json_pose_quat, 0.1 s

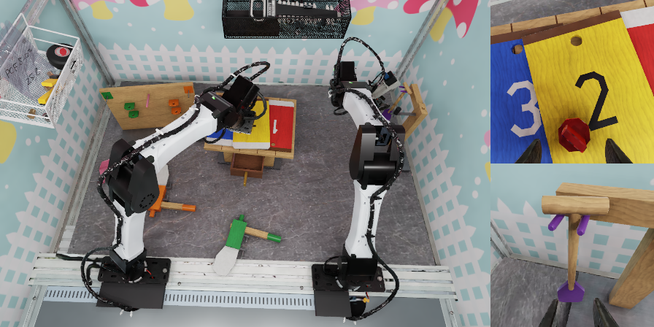R 518 -444 169, 23 -90 -37, -97 -24 0, 29. L 425 15 176, 54 -14 -83, -26 -97 -1, 51. Camera -139 -19 922, 48 2 -87, 4 -100 0
{"right": {"position": [0.518, -0.444, 0.169], "rotation": [0.346, 0.653, -0.508, 0.443], "gripper": 0.029}, "left": {"position": [0.425, 0.015, 0.176], "rotation": [0.035, 0.947, -0.127, 0.292], "gripper": 0.051}}

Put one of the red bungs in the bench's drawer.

{"left": {"position": [0.432, 0.012, 0.169], "rotation": [0.038, 0.946, -0.127, 0.296], "gripper": 0.052}}
